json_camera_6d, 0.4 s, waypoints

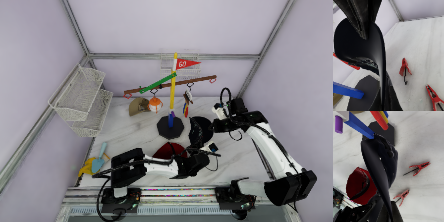R 242 92 764, -46 26 85, 88 4 47, 4. L 189 178 777, 43 -49 76, 64 76 13, 7. Camera 885, 1 -64 -77
{"right": {"position": [0.242, 0.092, 0.764], "rotation": [-0.088, -0.964, 0.251, 0.881, 0.042, 0.471], "gripper": 0.004}, "left": {"position": [0.189, 0.178, 0.777], "rotation": [0.638, -0.432, -0.637, 0.639, 0.759, 0.125], "gripper": 0.007}}

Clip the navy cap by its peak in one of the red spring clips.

{"right": {"position": [0.244, 0.092, 0.764], "rotation": [-0.100, -0.964, 0.245, 0.887, 0.025, 0.461], "gripper": 0.030}, "left": {"position": [0.188, 0.180, 0.779], "rotation": [0.662, -0.415, -0.624, 0.615, 0.777, 0.137], "gripper": 0.000}}
